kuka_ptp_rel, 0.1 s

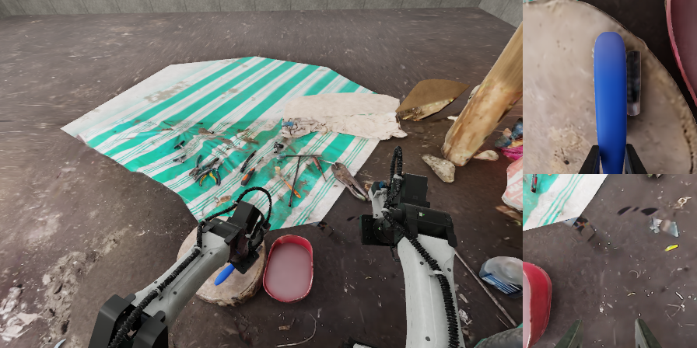R joints -21 69 74 -68 -6 -11, 264 -282 234, 45 -6 -89, -14 -99 -1, 40. L joints -29 87 63 -52 -5 20, 281 61 111, 26 -4 -97, -73 -66 -16, 20. Camera -41 4 813, 68 -3 -73, -7 -100 -3

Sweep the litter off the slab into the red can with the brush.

R: GRIP(39.9)
L: PTP_REL {A1 -4.45, A2 -0.85, A3 0.78, A4 -3.65, A5 2.47, A6 -2.20}
L: GRIP(0.0)
